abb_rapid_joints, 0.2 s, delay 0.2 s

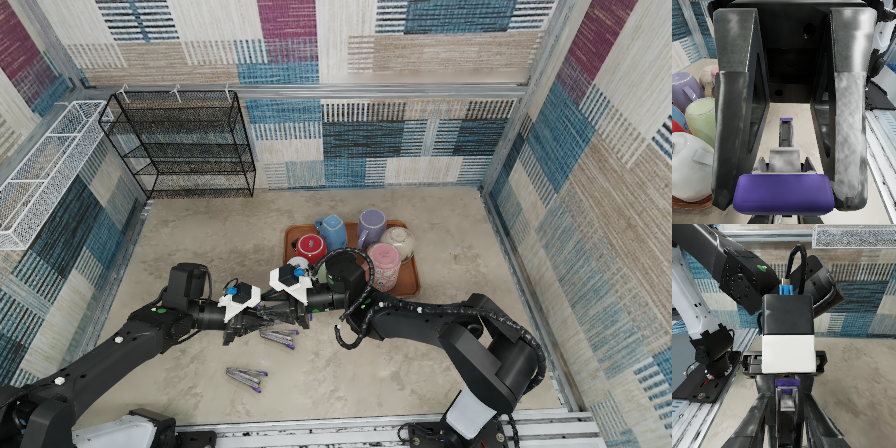R joints 45 92 46 37 -48 -6, 219 87 219, -5 99 -10, 100 5 -2, 28. L joints -17 69 35 -14 59 43, 218 87 156, 8 -92 -39, -100 -9 2, 15. Camera -123 -58 883, 64 -1 -77, -3 -100 -2
T_ROB_R: MoveAbsJ [44.7,92.5,46.5,37.4,-47.8,-6.3], vmax, fine, tool0;
T_ROB_R: g_MoveTo 28.1;
T_ROB_L: MoveAbsJ [-17.0,69.4,34.9,-13.7,58.6,43.0], vmax, fine, tool0;
T_ROB_L: g_MoveTo 15.4;

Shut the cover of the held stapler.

T_ROB_R: MoveAbsJ [45.6,94.7,48.5,38.1,-47.9,-6.1], vmax, fine, tool0;
T_ROB_R: g_MoveTo 21.0;
T_ROB_L: g_MoveTo 0.0;
